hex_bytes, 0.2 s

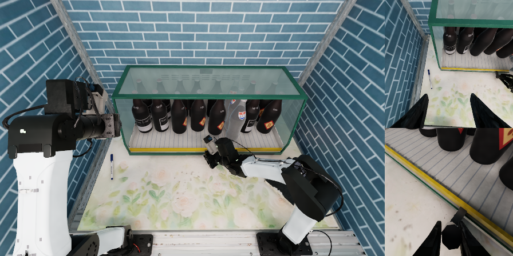R 84 721 436, -48 66 58, 77 -1 64, 26. L -263 397 347, -4 72 69, 100 0 6, 64. Camera 798, 1 76 65, 100 -1 0

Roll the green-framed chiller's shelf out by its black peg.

8028107F27F28097FFFFF80080080080080080052A
